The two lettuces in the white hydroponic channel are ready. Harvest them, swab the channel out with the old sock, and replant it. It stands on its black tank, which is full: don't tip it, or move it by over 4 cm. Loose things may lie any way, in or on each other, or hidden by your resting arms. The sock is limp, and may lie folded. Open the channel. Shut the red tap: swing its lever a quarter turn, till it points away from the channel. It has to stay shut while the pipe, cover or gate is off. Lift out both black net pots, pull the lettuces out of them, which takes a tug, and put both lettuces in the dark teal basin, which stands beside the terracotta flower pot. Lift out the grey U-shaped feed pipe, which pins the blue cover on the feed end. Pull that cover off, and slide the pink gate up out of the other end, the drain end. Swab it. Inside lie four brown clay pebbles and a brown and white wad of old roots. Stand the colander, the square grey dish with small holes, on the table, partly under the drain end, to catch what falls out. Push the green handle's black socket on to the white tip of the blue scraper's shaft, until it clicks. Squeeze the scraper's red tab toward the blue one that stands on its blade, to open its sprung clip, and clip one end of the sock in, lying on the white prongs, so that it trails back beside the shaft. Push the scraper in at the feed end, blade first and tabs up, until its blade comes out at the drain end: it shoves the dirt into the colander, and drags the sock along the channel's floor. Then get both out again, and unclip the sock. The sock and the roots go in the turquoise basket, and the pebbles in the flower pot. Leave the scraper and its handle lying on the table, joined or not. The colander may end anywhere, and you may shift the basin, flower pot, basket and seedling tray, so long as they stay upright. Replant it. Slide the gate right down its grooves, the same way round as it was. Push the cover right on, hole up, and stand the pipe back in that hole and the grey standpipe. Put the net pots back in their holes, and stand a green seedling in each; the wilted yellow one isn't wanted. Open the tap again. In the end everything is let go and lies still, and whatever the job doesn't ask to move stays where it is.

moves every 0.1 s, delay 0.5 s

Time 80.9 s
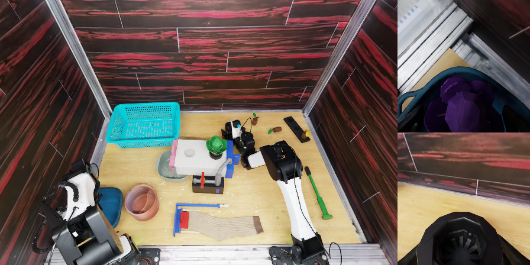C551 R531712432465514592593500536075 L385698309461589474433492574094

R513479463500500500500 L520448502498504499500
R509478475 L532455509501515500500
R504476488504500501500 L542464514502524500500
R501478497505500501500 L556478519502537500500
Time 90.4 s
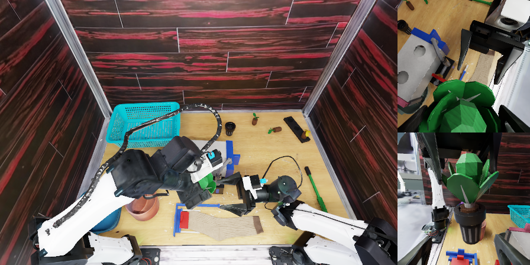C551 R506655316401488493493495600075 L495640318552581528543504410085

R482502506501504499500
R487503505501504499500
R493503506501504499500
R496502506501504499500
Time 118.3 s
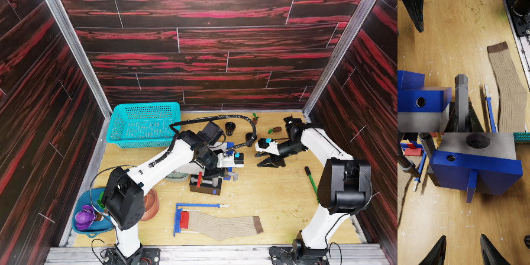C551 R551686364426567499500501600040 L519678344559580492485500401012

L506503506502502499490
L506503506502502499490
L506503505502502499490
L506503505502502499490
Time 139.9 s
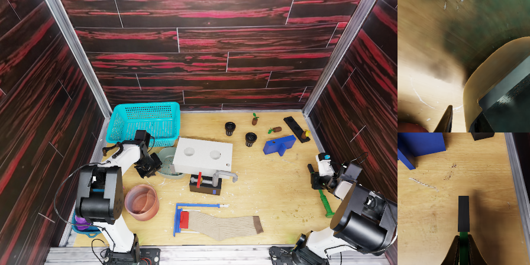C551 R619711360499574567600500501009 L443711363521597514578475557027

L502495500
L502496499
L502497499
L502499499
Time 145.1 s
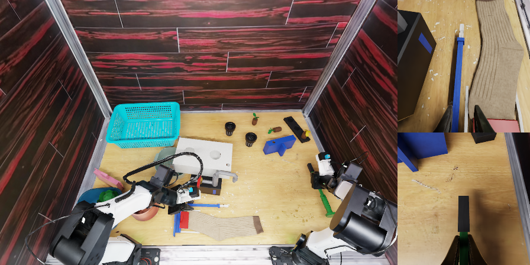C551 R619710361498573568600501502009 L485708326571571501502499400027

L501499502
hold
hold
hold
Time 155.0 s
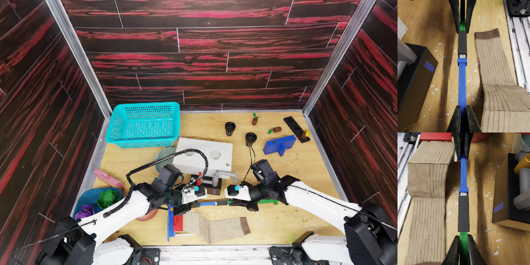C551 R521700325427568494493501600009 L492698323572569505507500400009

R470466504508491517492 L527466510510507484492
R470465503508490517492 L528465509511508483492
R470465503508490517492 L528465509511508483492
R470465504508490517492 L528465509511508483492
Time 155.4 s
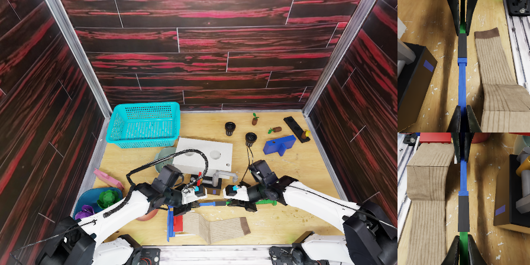C551 R519700324427568494494502600009 L491699323572570505507499400009

R480476503506493511492 L519476508508505488492
R490486503504496505492 L511486506505503494492
R497491503503497503492 L507492505503501496492
R503497503501499500492 L502497504502500499492
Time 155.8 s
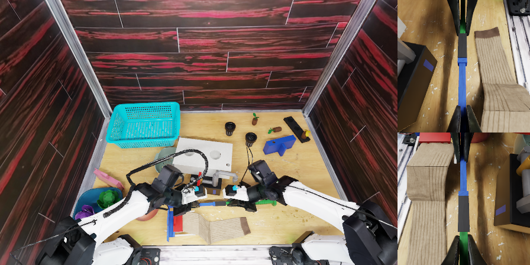C551 R519700324427568494494502600009 L491699323572570504507499400009

R506497504 L502497504
R508497505501500500492 L502498504
R506497503 L502498504
R505497503 L501498503
R505497502 L501498502
R505497502 L501498502
R505497502 L501498502
R504497502 L501498502
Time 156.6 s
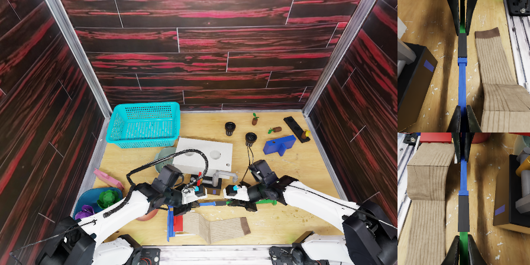C551 R520700325426567494493501600009 L492699323572569505507500400009

R504498501 L501499501
R504498501
R503498501
R503499500
R503499500
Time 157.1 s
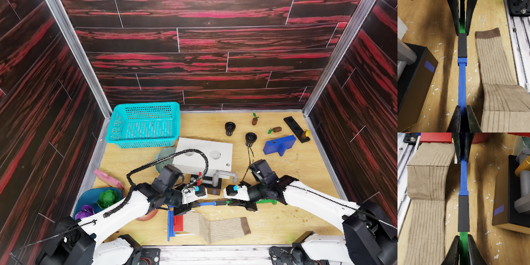C551 R520700325426567494493501600009 L492698323572569505507500400009

R503499500499501500524
R503499500499501500524
R502499500499500500519
R498497500
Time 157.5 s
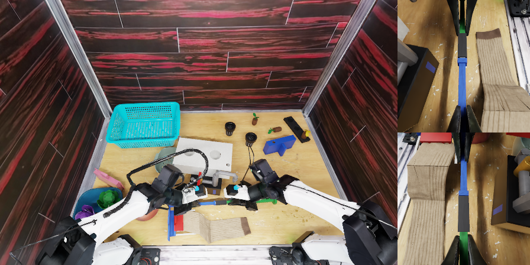C551 R520700325426568494493500600009 L492698323572569506507501400009

R497496501
R497496502502499502500
R497496502
R497496502
R497497503
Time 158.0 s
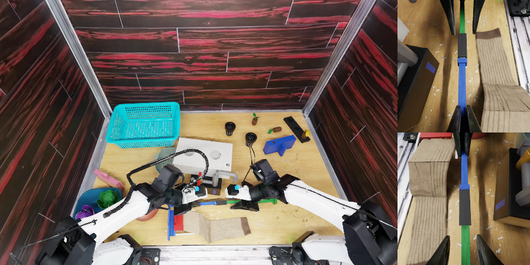C551 R522701324428569493494504600031 L492698323572569506506501400009

R497497503
R498498502
R499498502
R519508498500501484500
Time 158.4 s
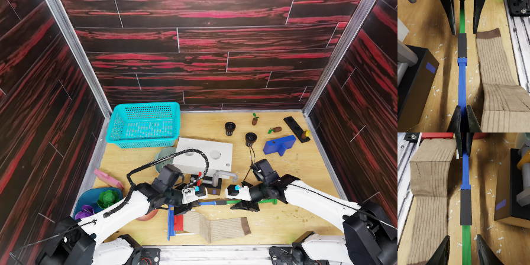C551 R522700324428569493493503600031 L492698323572569506506502400009

R538516495500501468500
R550518495501501457500
R557519494500502452500
R549517493500501457500
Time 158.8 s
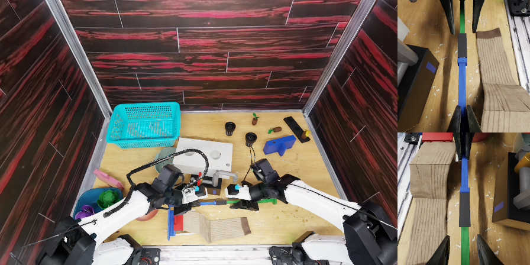C551 R521700325427568494493502600031 L492698323572569506506501400009

R541515496500500462500
R531515495498500472500
R524514495498500480500
R519512495498501486500
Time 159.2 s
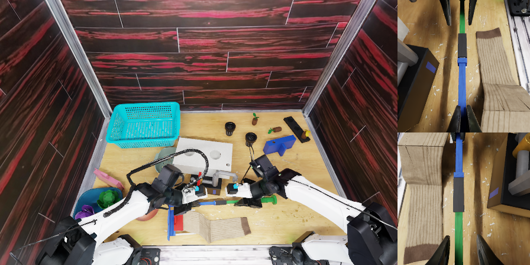C551 R528699327446584498494499600031 L492698323572569506506501400009

R515510495498501490500
R512509495497500492468
R511509495497500492468
R509508496498500494487
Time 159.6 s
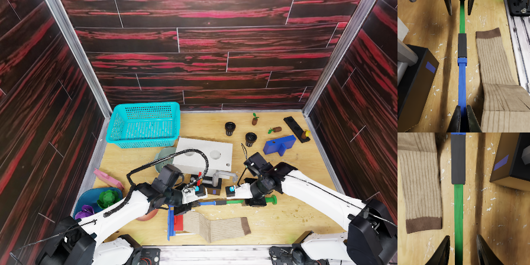C551 R535701327468595500493498600031 L492698323572569505506501400009

R509506497499501494492
R509505498499501495492 L501498500
R509505498499501495492 L501498500
R509505498499501495492 L501498501
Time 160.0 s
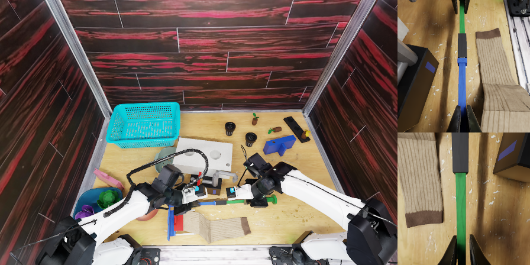C551 R536701327471596499493499600009 L492698323572569505507501400009

R509505498499501495492 L501498500
R508505498499501495492 L501498501
R508505498499501495492 L501498501
R508504498499501495492 L501498501
R508504498499501495492 L501497501
R508504498499501495492 L502497501501500499520
R508504498499501496492 L501497501501500499520
R507504498499501496492 L501498501501500500516
R491496500500500506492 L498502502
R482491503502499511492 L497504502499498503500
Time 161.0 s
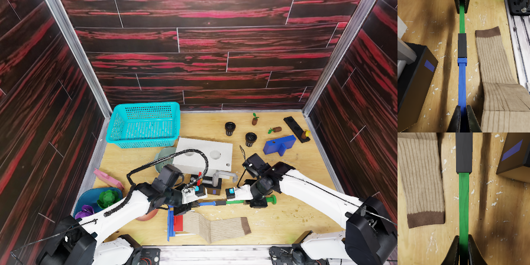C551 R536702326472596498492500600009 L492699323572570505507500400009

R481491504502499512492 L496506501499498503500
R481491503501499512492 L496506500499498503500
R484492501501499511492 L496506500499498503500
R487493500500499508492 L496506500499498503500
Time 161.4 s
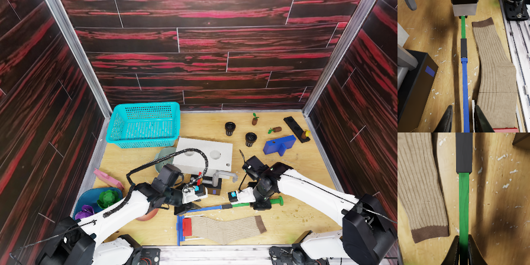C551 R544705325487599497494502600009 L493697323574567504505501400027

R491495499499499506492 L497506499498498503500
R495498498499500503492 L498505499
R498499499 L498504499
L499503499
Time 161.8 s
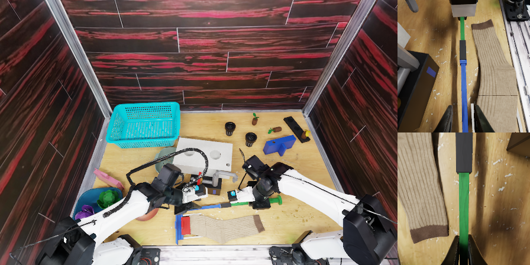C551 R542705326483598499494500600009 L493697323574567505505502400027

L499502499
hold
hold
hold
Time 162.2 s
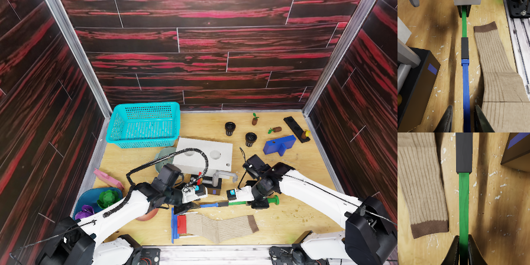C551 R539703326476597498493500600009 L492697324573568506506502400027

hold
hold
hold
hold
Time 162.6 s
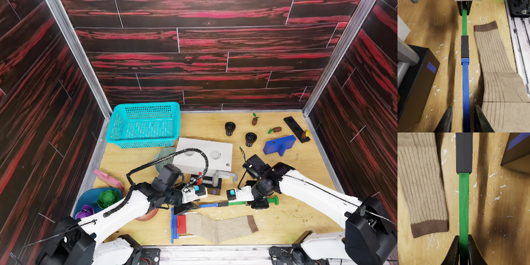C551 R539703326476597498493500600009 L492698324572569506507501400027

L489487492498503501500
L477474485495504503500
L471457487497505501500
L472445489500506498500
L471462500500505499500
L469482510499504501500
R507490497501500501492 L461494523496502502500
R513479494501500503492 L456496531495501501500
R519464492504500506492 L452488538498501497505
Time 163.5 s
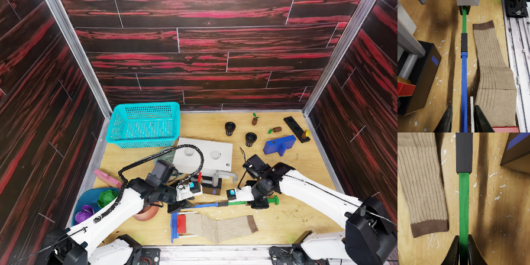C551 R539703326476597498493500600009 L486690323570571505508499400027

R522455493506500508492 L452483540500502495505
R523451493507499509492 L452482541502502493500
R524451493507497510492 L454482543503503492500
R531458494506497508492 L456485544503503491500
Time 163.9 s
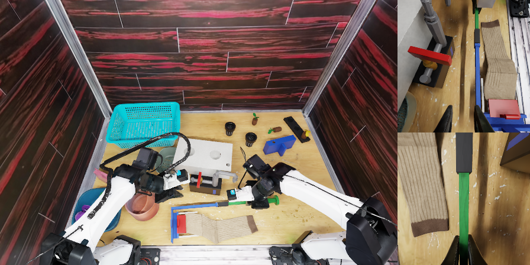C551 R540701325475597500495499600009 L471684333568573507514496401027

R537463494505497506492 L459487546504503491500
R545469496504498504492 L465491542504502492500
R549472498504497503492 L470493538503501493500
R552476502505497502492 L485493520502501494500
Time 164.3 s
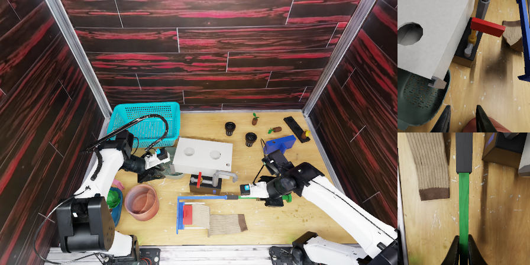C551 R549685326467594512501487599009 L453681352568572512520497402032

R552478506505497502492 L496493506500501494500
R553484513503499501492 L504493494499501494500
R554487519502501501492 L505492494499501495500
R553491525501503501492 L505493495499501495500
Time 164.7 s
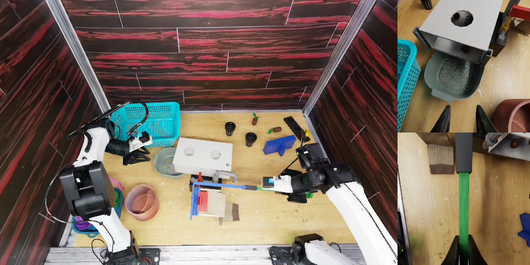C551 R566674328466591523511479597009 L437680370570569516521501402032

R553494529500504501492 L504493496499501495500
R549497536499503501492 L503494497499500496500
R547499542499502500492 L502495498
R539505548498499499492 L500498499
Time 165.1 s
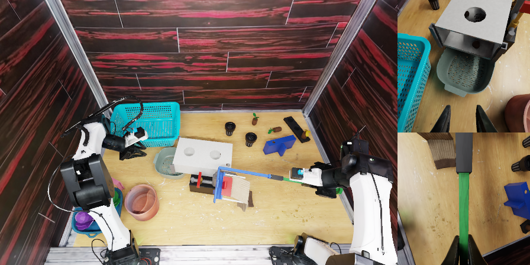C551 R585668332471591530519475595009 L435680372571568516520502402032

R535509551497498498492
R525518550494496497492
R516524548492495496492
R506532538490495497492
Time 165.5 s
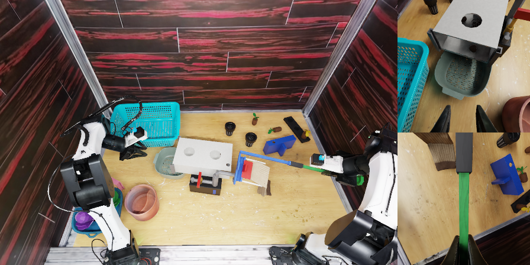C551 R604665342475591532526474593009 L437679371574566515520501402032

R502536529489497497492
R501541517488498498492
R500544511487499498492
R500547507487499499492
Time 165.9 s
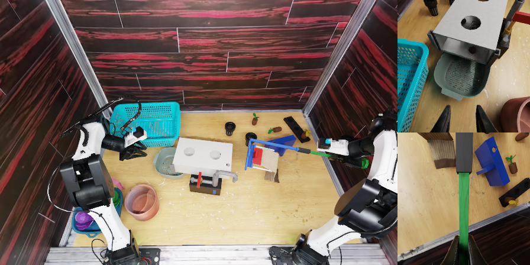C551 R615667358478593530523475594009 L437678371574565515520500402032

R500552503485499498492
R499553501485499498492
R499550500486499497492
R498540499489498497492
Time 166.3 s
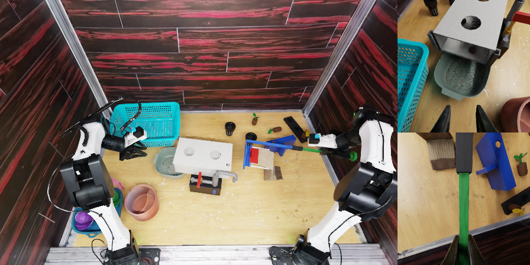C551 R614676367478595521518483597009 L437678371574565515520500402032

R497533498491499497492
R496527496492498497492
R493523495493499500492
R493519494493499501492
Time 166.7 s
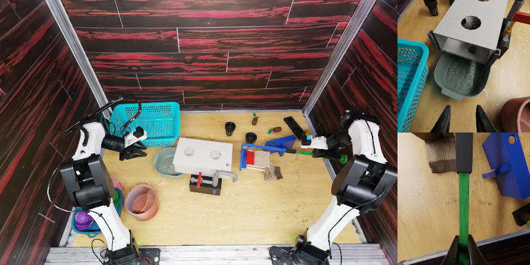C551 R611686370476596513518492598009 L437678371574565515520500402032

R495517494494499501492
R497515494494500501492
R497514494494500501492
R497513494494499501492
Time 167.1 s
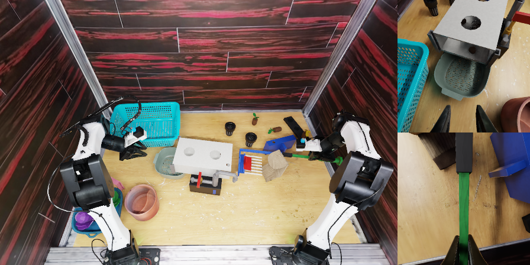C551 R610693370479597508516495599009 L437678371574565515520500402032

R497513494494499502492
R497513494494499502492
R497510494495499502492
R498505495497499501492
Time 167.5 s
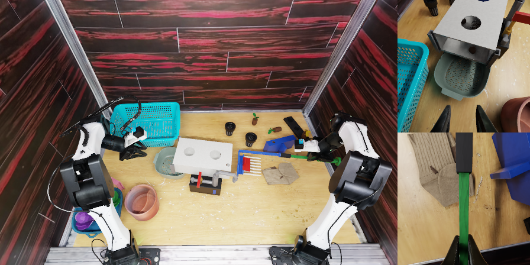C551 R610693371480598508517495598009 L437678371574565515520500402032

R498500496
R499499497
R499498498
R499498499
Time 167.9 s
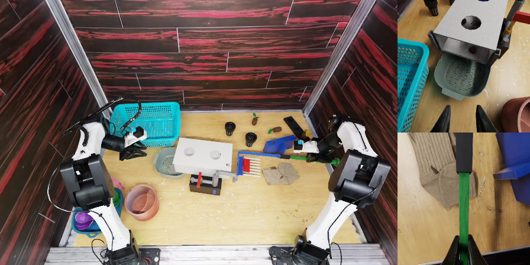C551 R610697370479598504517499599009 L437678371574565515520500402032

R499498499
hold
hold
hold
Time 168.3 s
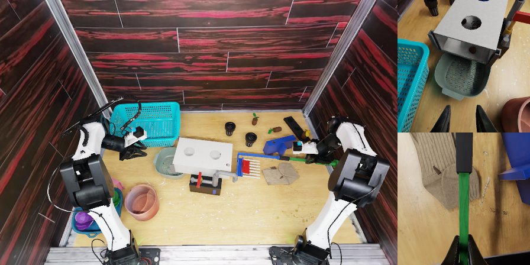C551 R609697369478598503516501599009 L437678371574565515520500402032

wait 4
R501498501
R501498501
R500498501
R500498501
R501484490497505501492
R502470480494509502492
R508450476495514501492
R513434478499517500492
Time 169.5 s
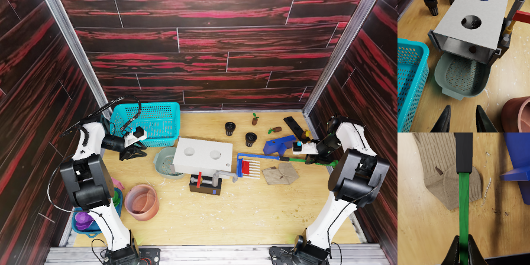C551 R609697369478597502516501599009 L436678371574565515520500402032

R516426484506520497492
R514426488510521495492
R500434486512519495492
R489441483512517496492
R470457473508512499492
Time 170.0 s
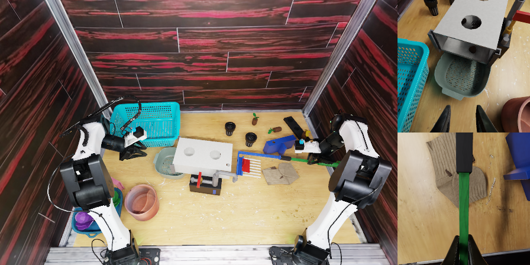C551 R610687365477597501523505597009 L436678371574565515520500402032

R457470467505508501492
R445489463499502504492
R442500463496498505492
R444510465494495505492
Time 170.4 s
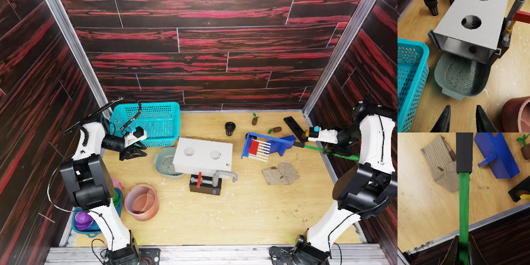C551 R613665362486597519538487592009 L436678371574565515520500402032

R445515464492493505492
R446520462491491504492
R448521461490489504492
R451525460489488503492 L508499493487493507500
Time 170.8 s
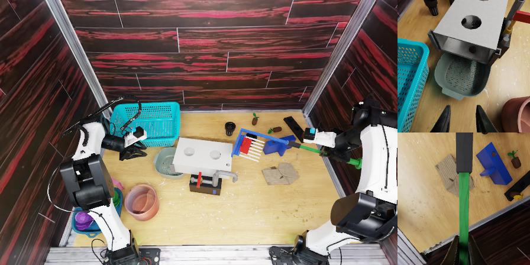C551 R597657351486596524538483591009 L436678371574565515520500402032

R454527461489487502492 L516498486475486514500
R454532468491486501492 L530491474466478522500
R454535477494486501492 L541482464464473528500
R452541494500487502492 L543479451467466532520
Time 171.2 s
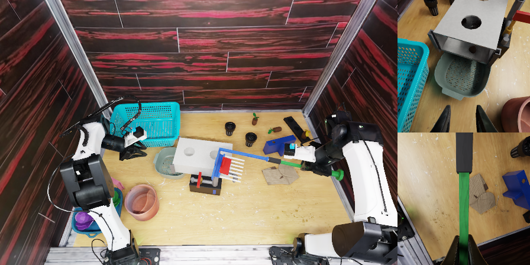C551 R578663338480597513523492597009 L436678371574565515520500402032

R449545508505489504492 L539482444470459534520
R449550521508493506492 L533491437477454534511
R450552530509497507492 L529501432482450533500
R454555541509503507492 L523511432492448531500
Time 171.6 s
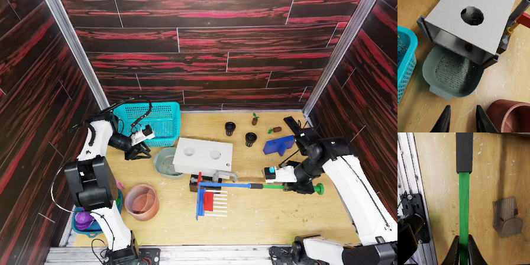C551 R562673323479598495501505600009 L445678366561579504533480408032

R457556546509507508492 L519515437502446528500
R466552545509509508492 L513524444513445521500
R473548540508509507492 L511530453522443514500
R481538529506506506492 L504541460528443504500
